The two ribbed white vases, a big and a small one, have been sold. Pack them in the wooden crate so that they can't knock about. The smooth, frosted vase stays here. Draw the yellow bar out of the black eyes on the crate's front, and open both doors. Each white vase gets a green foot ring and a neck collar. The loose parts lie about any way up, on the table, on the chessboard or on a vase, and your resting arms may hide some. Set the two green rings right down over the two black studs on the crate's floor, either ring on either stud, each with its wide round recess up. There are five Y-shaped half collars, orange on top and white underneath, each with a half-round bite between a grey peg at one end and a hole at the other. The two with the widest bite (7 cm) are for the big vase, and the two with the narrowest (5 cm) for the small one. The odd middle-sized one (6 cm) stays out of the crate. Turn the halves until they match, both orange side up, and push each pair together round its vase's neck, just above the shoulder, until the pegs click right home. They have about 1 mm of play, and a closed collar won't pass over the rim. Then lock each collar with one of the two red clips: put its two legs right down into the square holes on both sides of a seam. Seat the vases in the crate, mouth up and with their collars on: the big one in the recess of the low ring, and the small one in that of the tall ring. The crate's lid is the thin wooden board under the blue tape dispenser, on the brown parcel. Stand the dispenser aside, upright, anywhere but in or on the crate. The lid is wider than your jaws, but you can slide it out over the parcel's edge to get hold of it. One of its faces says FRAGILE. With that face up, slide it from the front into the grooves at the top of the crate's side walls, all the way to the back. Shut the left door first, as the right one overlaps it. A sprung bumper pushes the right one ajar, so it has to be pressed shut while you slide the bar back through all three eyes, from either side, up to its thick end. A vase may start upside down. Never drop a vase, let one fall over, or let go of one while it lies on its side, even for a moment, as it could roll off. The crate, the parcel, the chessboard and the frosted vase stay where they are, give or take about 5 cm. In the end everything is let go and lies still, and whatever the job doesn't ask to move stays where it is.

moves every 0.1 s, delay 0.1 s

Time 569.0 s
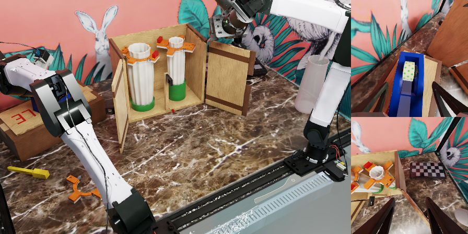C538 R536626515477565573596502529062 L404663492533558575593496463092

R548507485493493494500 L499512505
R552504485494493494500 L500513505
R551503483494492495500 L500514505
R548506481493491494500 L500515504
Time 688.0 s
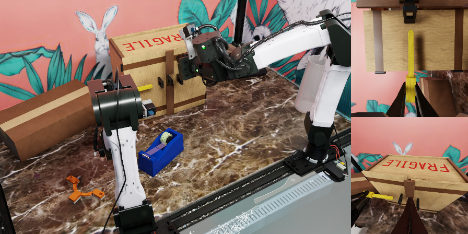C538 R502636493445526579582501557000 L457660482499502600500600498017

R500508502
R500509502
R500509502
R500508502
R500509502
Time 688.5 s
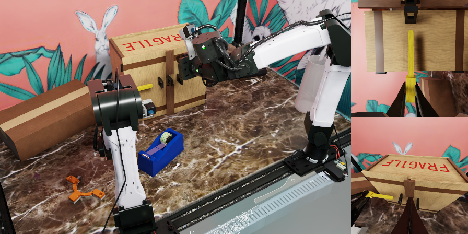C538 R502636493445526579582501557000 L458660482499502600500600498017

R500508502
R500509502
R500509502
R500509502
R492506508500500499500 L502500501
R485504513500498501500 L503500501
R484502513 L503500501
R485498516500498502500 L503500502
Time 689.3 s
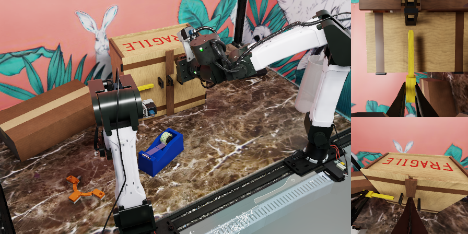C538 R500639494444528578582500558000 L458660483500502600500600498017

R485493516500498503500 L503501502
R487492514500498504500 L502501502
R489496513500499502500 L502501502500499500490
R491499511 L501500502501499500490
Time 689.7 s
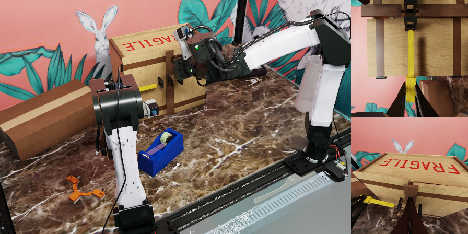C538 R498640498444527578581501558000 L461660483502502600500600498017

R492498510
R493498508 L501499502
R493497507 L502499502501499500490
R492497506501500501500 L503499503
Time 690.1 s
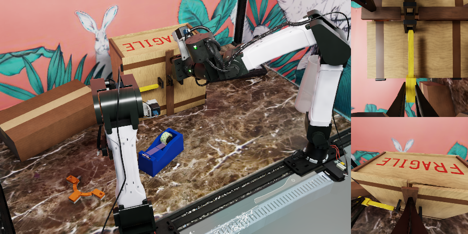C538 R497641499444528578581501559000 L462660484503501600500600499017

R492499507 L502500503501500500490
R493498507
R494495507 L498499501
R495493508 L498499500
